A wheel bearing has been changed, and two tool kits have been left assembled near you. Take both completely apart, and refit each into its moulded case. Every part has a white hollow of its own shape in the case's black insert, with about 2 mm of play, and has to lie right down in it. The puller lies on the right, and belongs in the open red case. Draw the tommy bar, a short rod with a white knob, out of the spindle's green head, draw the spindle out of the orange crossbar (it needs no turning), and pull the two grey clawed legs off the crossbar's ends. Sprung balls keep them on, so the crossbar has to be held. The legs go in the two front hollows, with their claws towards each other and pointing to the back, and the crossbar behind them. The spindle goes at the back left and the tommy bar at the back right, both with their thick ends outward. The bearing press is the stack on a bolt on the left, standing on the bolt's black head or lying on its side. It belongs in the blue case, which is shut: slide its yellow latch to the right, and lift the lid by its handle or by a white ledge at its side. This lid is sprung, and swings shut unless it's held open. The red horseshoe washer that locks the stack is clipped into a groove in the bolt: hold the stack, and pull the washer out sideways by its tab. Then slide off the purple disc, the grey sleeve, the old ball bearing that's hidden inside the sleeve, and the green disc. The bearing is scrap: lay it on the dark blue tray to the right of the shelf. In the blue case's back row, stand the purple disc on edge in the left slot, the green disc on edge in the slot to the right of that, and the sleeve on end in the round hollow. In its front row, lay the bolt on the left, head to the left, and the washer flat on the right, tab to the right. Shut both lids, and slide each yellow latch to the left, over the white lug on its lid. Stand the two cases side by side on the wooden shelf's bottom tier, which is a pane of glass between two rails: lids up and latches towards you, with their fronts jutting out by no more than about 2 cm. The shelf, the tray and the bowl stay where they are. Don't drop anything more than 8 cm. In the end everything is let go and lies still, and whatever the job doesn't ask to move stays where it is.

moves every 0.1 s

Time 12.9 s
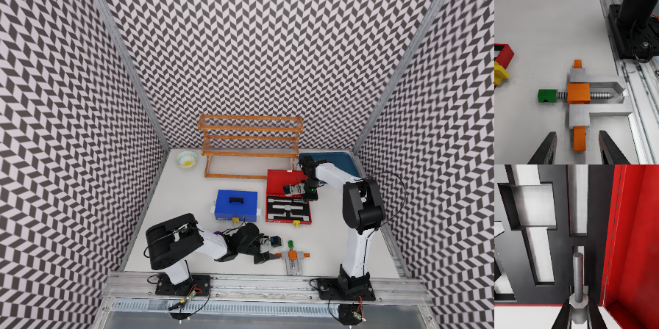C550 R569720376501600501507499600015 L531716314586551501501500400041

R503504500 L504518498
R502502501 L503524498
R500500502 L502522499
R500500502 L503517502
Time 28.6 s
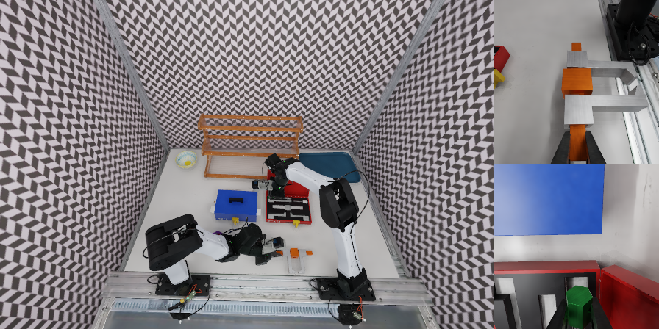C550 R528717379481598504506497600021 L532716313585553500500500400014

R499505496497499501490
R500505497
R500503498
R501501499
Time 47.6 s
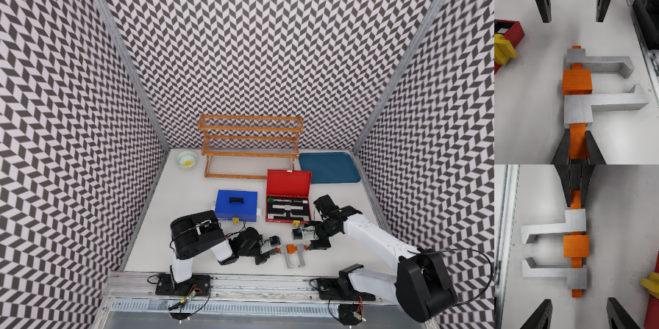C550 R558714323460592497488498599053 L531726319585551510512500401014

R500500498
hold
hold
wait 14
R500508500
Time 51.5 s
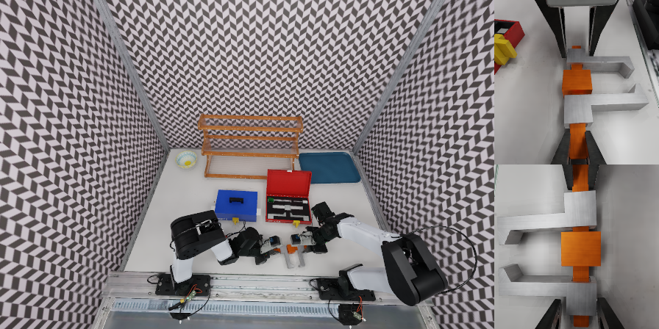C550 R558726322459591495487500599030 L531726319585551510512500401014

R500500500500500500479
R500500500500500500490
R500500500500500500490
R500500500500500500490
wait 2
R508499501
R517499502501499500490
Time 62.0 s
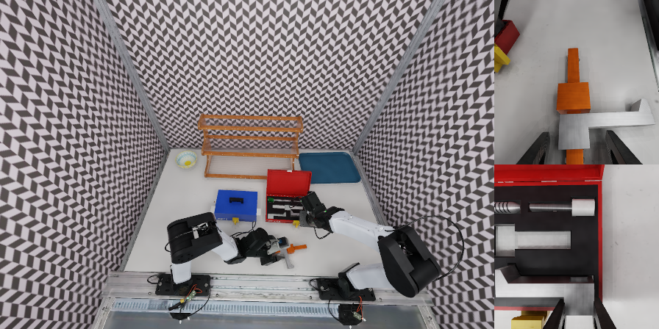C550 R567721352503590543600499494026 L536726318580559513513504401054

R500505499499500500514
R500504499499500500508
R500501499500500500505
hold
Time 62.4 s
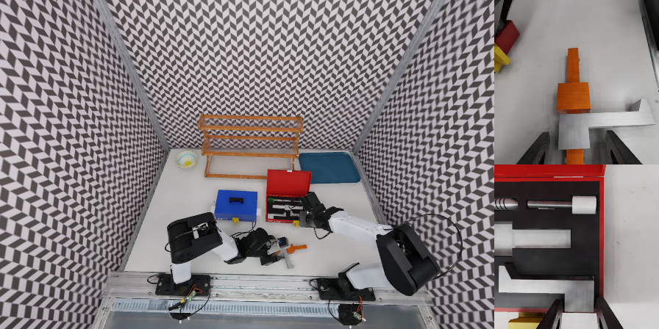C550 R567722352503590543600499495034 L536726318580559513513504401054

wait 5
R501493497
R501485494
R501478490497496499500
R499471490497491498500
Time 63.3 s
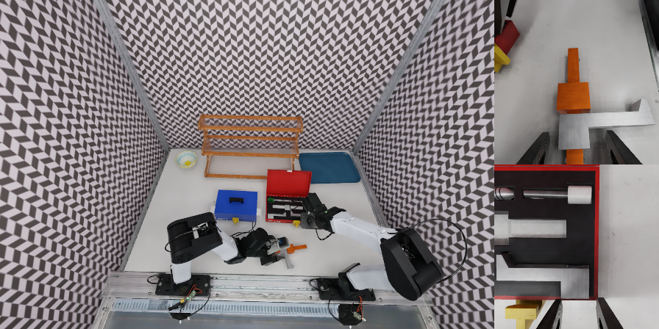C550 R568720349504592540600498496034 L536726318580559513513504401054

R494475488494475497500
R490481485491461496500
R488489479489449497500
R487491476489443499500
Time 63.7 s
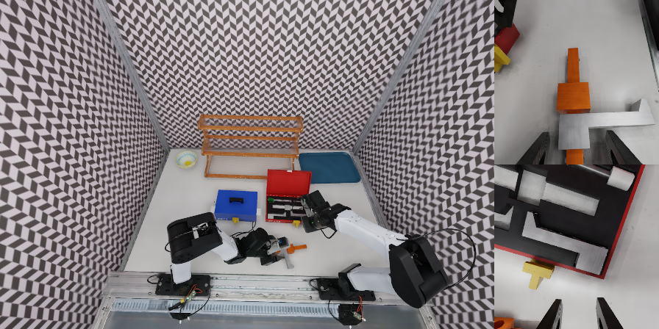C550 R566717343495596528595496531034 L536726318580559513513504401054

R485490476492440504500
R483488475495438508500
R482487475499438513506
R481487474502437516506
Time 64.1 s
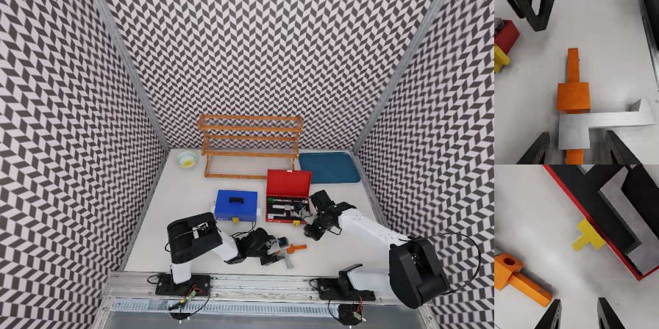C550 R564717335478597511564506577037 L536726318580559513513504401054

R481488473506438520505
R482490470508440522500
R483491469511444524500
R483490470514448526500
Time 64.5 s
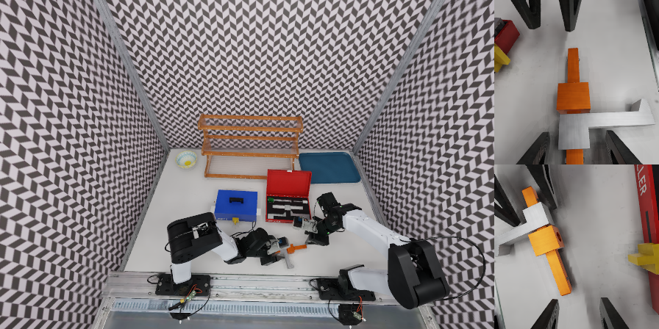C550 R561717327458591498514509599040 L536726318580559513513504401054

R486490477511463522500
R489491484508476517500
R491491491505487511500
R493491495503493508500
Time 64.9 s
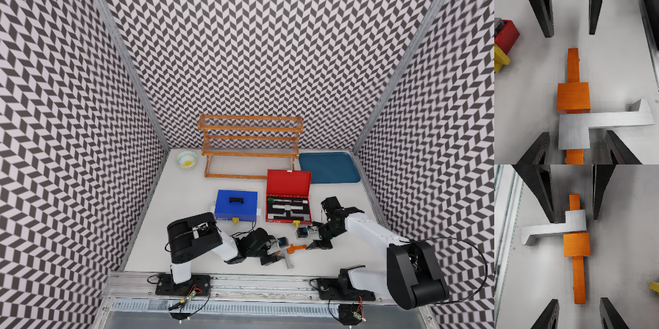C550 R559717323448585493489502599040 L536726318580559513513504401054

R495491497501496506500
R496492498501498504500
R496492498500499504500
R496493498500499503500
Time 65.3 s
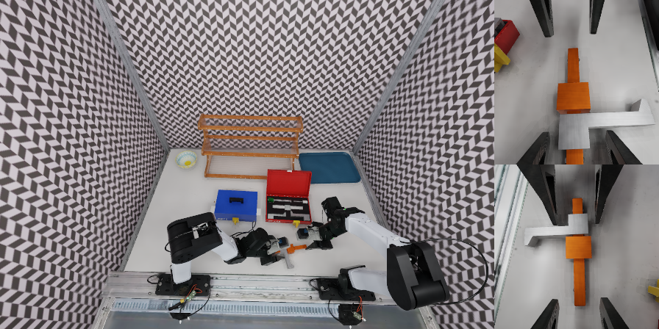C550 R558717323446584492486500599040 L536726318580559513513504401054

R497494498
R498495500
R499496501
R499497502
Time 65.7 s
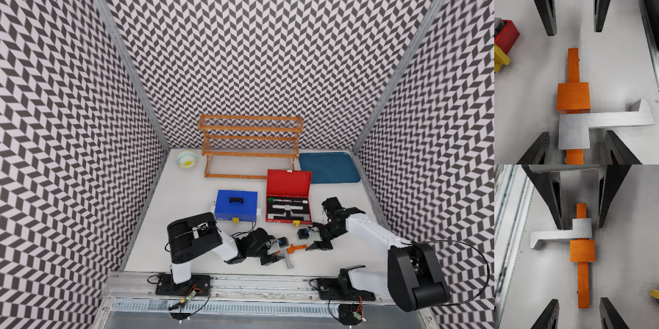C550 R558716322444583491486501599040 L536726318580559513513504401054

R499498503
R499498503
R500499502
R500499502
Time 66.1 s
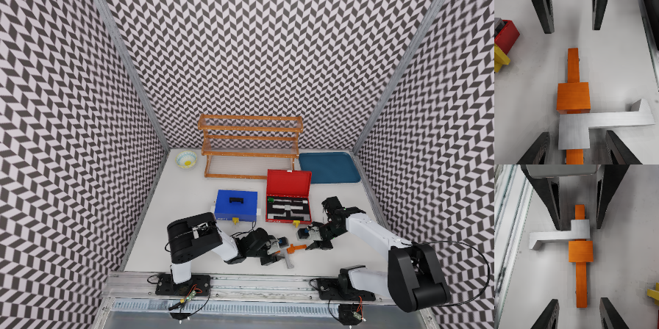C550 R557715322444583492486500599040 L536726318580559513513504401054

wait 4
R499508501
R498515502
R497522501
R498527498
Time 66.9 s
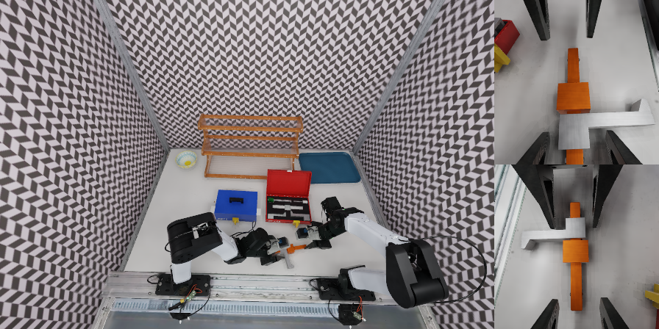C550 R557718323444583493486499599040 L536726318580559513513504401054

R498526498
R498522501
R498519500
R498518498
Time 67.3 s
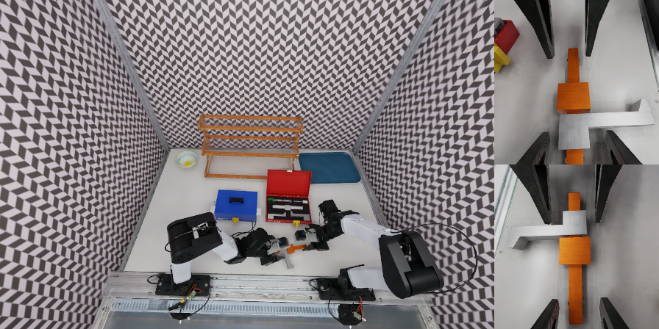C550 R556723323444582493486499599040 L536726318580559513513504401054

R499514496
R500511497
R500508497
R501507496
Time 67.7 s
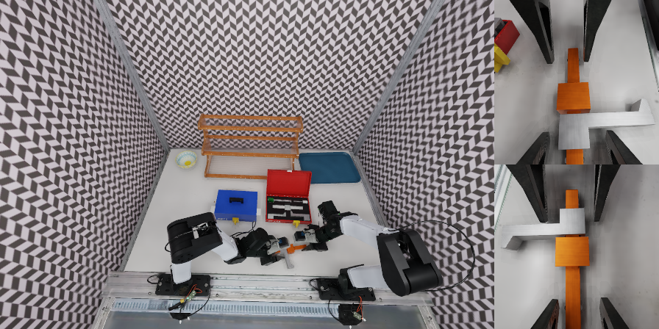C550 R556725324444582494486497599040 L536726318580559513513504401054

R501507494
R501507494497500499500
R501506494497500499500
R501503497
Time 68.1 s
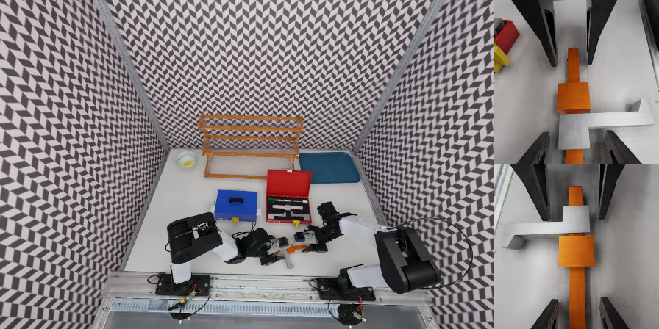C550 R556726323444582492486500599040 L536726318580559513513504401054

hold
hold
hold
R500501499500499500466 L500500500500500500460
R500501499500499500466 L500500499500500500460
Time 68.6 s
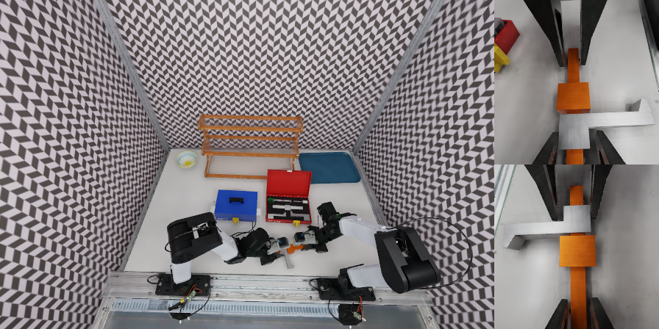C550 R556726323444582492486500599018 L536726318580559513514504401031

R500500500500500500484 L500500500500500500479
R500500501500500500494 L500500499499500500489
R500500501500500500493 L500500499499500500489
R500500501500500500493 L500500499499500500489
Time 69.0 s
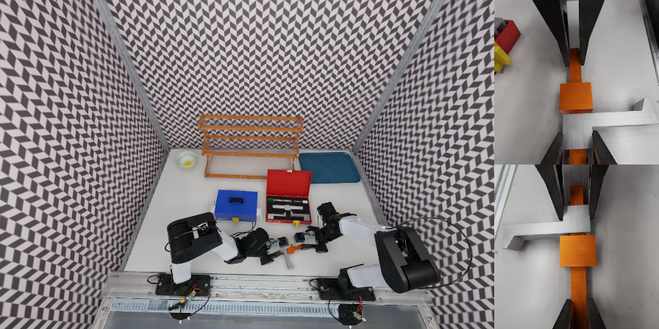C550 R556726322444582492486500599014 L536726318580559514514504401026

hold
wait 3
R506500502 L496500498
R511500503 L492500498
R517499504501499500490 L486500497
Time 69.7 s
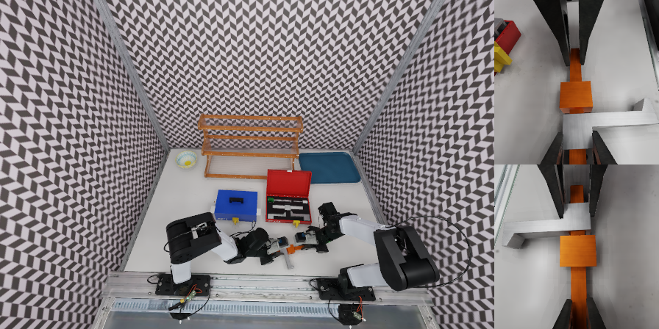C550 R557727322443581491486501599014 L535725318580559513514504401026

R523499505 L480501496
R523498506502498498490 L479502495
R527501506502499495490 L475507494
R526505504501500491490 L474514492499502505490
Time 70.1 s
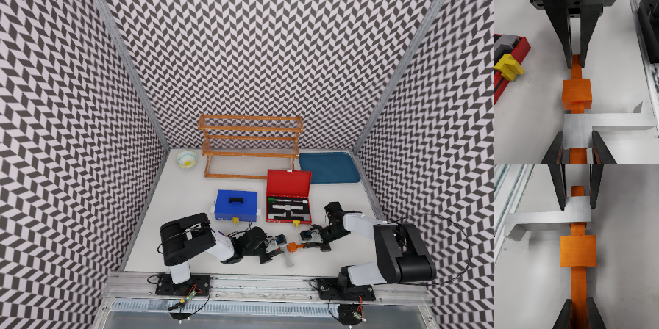C550 R558723323434575490484499599014 L535720319584552515515504401026

R526508503501500488490 L474520491499502507490
R525511504501501485490 L473516493498500510490
R525511505501502485490 L471512495497498513490
R524511505501502485490 L469504511492482518490
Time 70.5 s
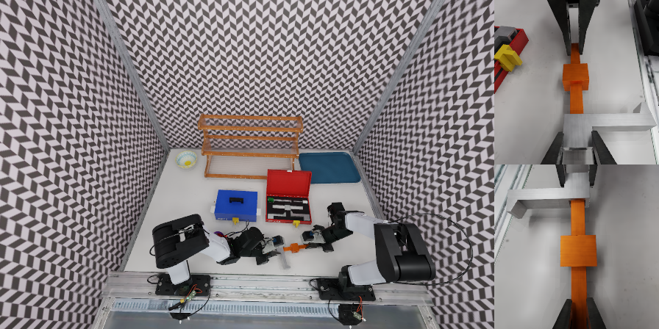C550 R560724323436577490484499599014 L531720317582556513514503401025

R516506504501501490490 L476490527489467518490
R511504503501500493490 L485478544491452514490
R502499501 L489476554493442512490
L484488556495437510490
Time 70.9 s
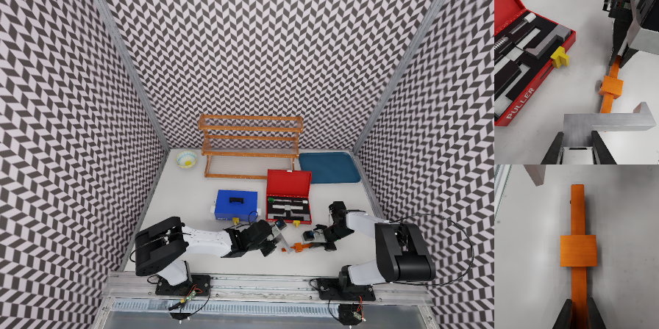C550 R565726324444583492485500599014 L531709329565566538553497415025

L478497558498435509490
L476507559504434505490
L476509559510435502490
L479514554516443499490
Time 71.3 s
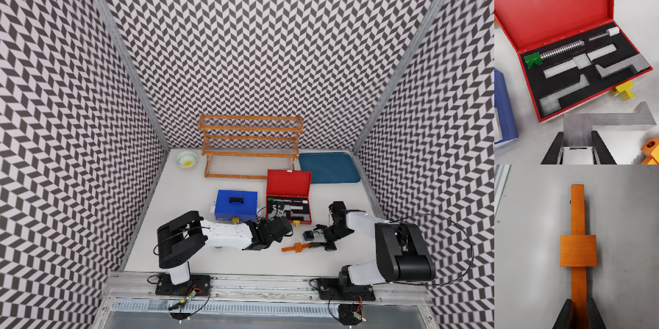C550 R565726324444583492485500599014 L531709344536568564588498453025

L482516549519450497490
L484519533516466499490
L486520520511480501490
L487511511508489502490
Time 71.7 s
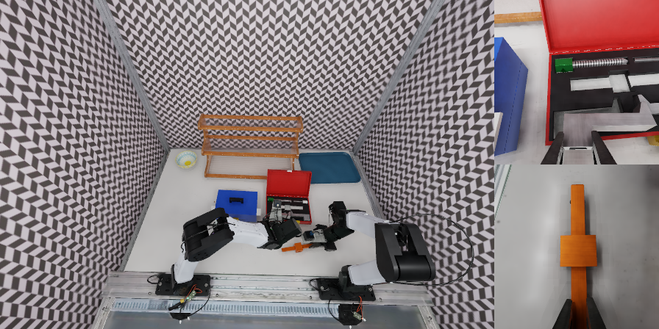C550 R565726324444583492485500599014 L529716354511561579599500487025

L491503509507493501490
L492501507506494502490
L491502506505495503490
L491503505505495503490
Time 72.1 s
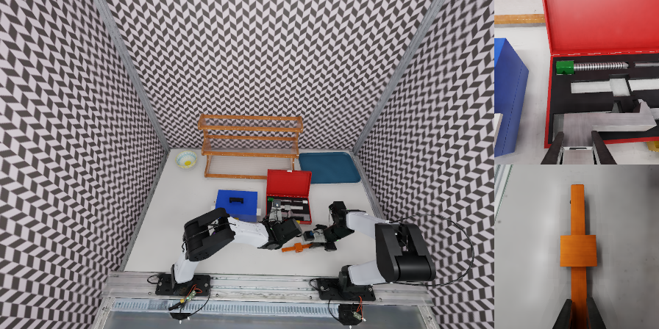C550 R565726324444583491485500599014 L529716354510559580599498489025

L491503506505495504490
L492504504504496503490
L494503503503497503490
L497500502
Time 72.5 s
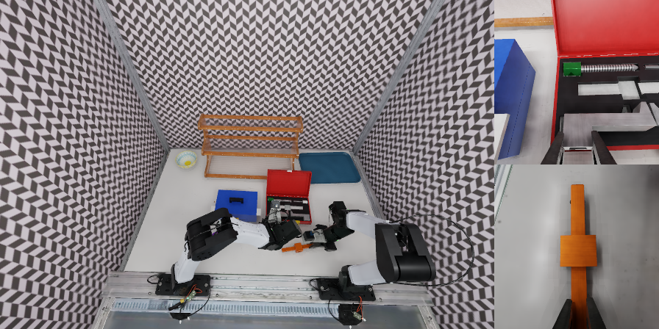C550 R565726324444583491485500599014 L528717355506557582600501492025

L498499501
hold
hold
hold
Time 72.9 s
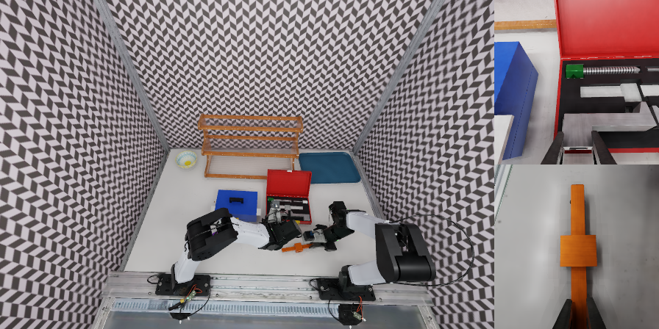C550 R565726324444583491485500599014 L527716356505556583600502493025

hold
L498504500498500499490
L494507500498499498490
L495507499
L495507499
L496506499
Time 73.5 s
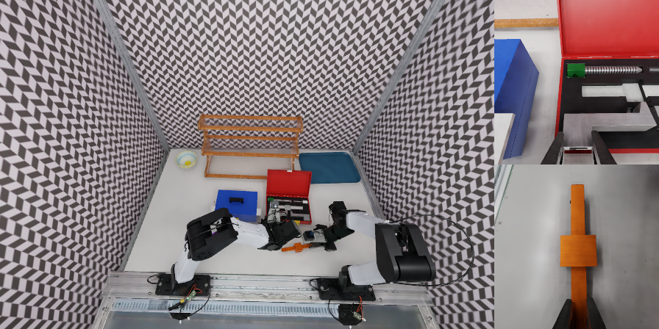C550 R565726324444582491485500599014 L527717356505556583600501494025

L497505499
L497505499
L497505499
L499503499
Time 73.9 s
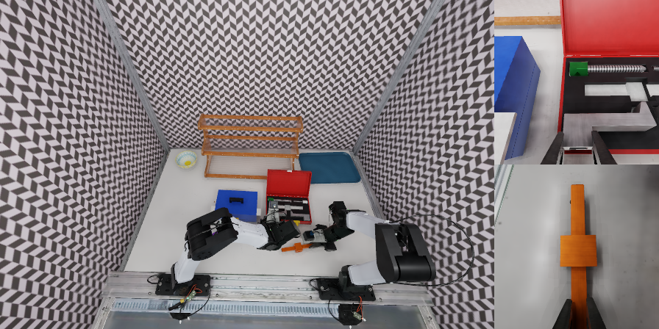C550 R565726324444582491485500599014 L526718356505556583600501494025

hold
hold
hold
hold
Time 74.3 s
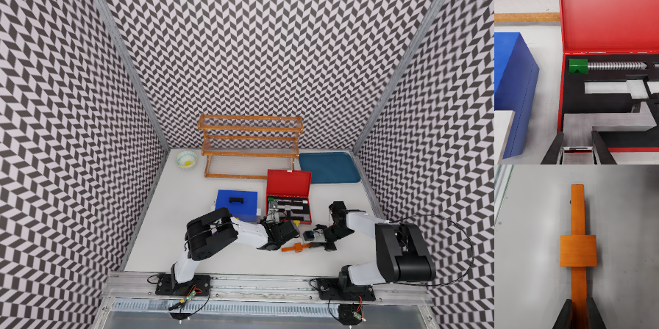C550 R565726324444582491485500599014 L526719355505557582600500493025

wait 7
L500500500
L500502500
L500504500
L500505500499500500490
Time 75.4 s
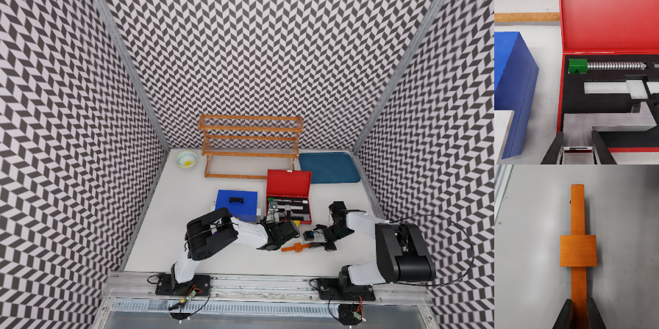C550 R565726324444582491485500599014 L526719356505557582600500493026

L500505500
L500505500
L500505500
L500505500
L500505500
L500504500
L500504499
L500504499
L500504499
L500504499
L500504499
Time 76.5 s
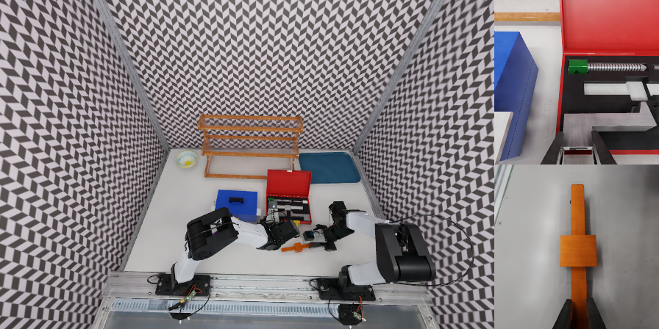C550 R565726324444582491485500599014 L526719356506557582600499494025

L500504499
L499504499
L499503498
L499502497
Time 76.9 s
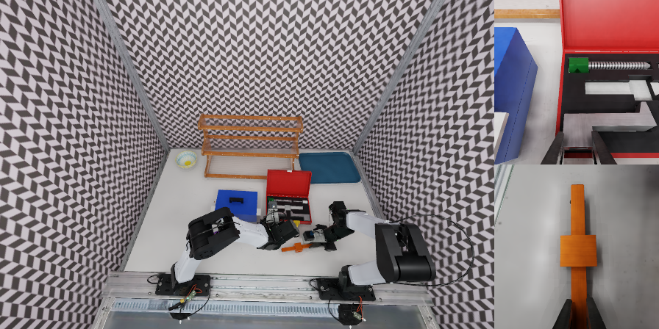C550 R565726324444582491485500599014 L526720356505558582600499494025

L500498498
L499497499
L500497500
L500497500
L500497500
L500497500
L500497500
L500497500
L500497500
L500497500
L500497500500500500514
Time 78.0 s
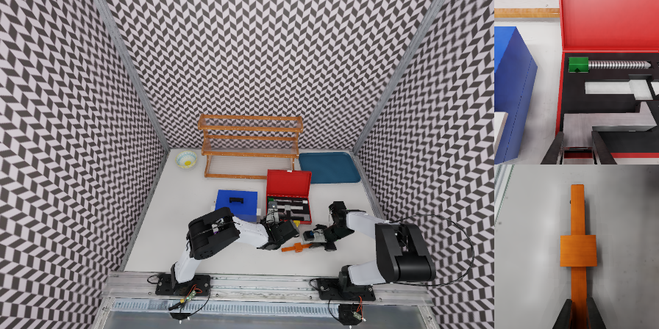C550 R565726324444582491485500599014 L526720356505558582600499494025

L500497500501500500508
L500497500501500500505
L501497501
L502497501
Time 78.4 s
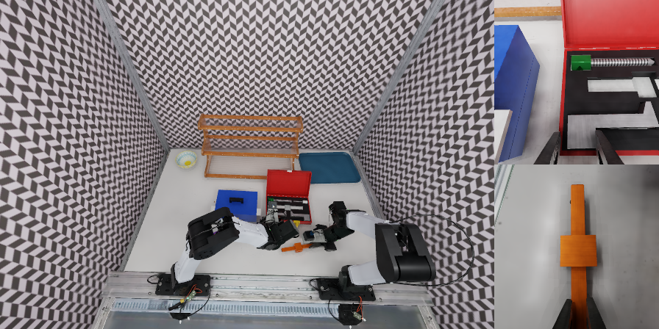C550 R565726324444582492485500599014 L525721356504559581600501494033

L502497501
L502497501
L502497501
L502497501
R500493499 L501490498
R500485498499500499490 L500483494
R500474503 L490474483496503507500
R499466508498501499490 L478469472492505516500
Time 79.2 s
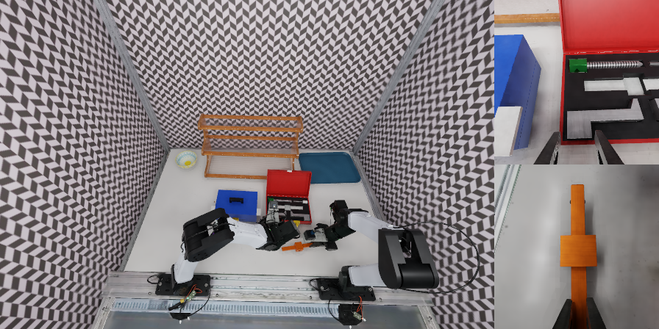C550 R565723324444582492485499599014 L525717354506559581600501492033

R497462529498505499490 L460468460482512527500
R494462543497508499490 L448471451474518535500
R491470559496510499490 L437478449467525538500
R490479567494512499490 L432484449463530539500
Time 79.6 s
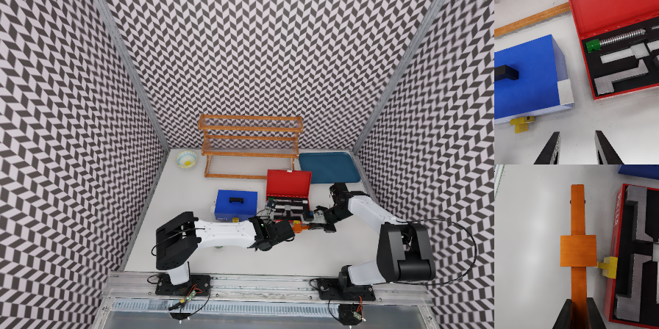C550 R563710341444583498491496599014 L512702341502574567593524472033

R489493570494513500490 L427489451459535535500
R489501572495514500490 L424491453457538531500
R490513562497512500490 L421493458457541522500
R491520555499510500490 L420496459456545516500
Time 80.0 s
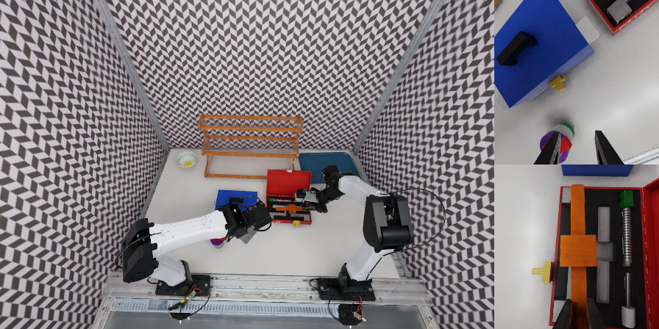C550 R561710360444583500501501600014 L494695333500590543574529440033

R494522535500507500490 L426504465460543509500
R496519522501505500490 L436507471465542503500
R497510514502503500490 L455511477472530500500
R497506510 L470510484480519498500
